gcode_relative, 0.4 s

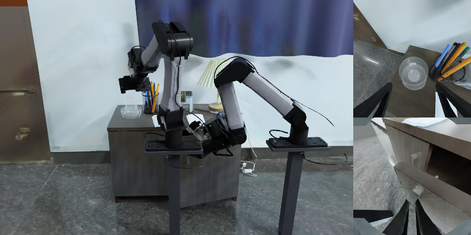R 153 157 94, 53 70 -49, 79 -61 -2, 14. L 356 405 312, 74 29 -60, 34 -94 -4, 89. Camera -1026 257 691, 94 -4 -35, -4 -100 -1

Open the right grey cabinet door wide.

T1 G91 G1 X-6.8 Y-3.3 Z0.0 A0.1 B0.0 C1.4 S6.8
T2 G91 G1 X-6.3 Y-1.9 Z5.0 A0.0 B0.0 C0.0 S89.7
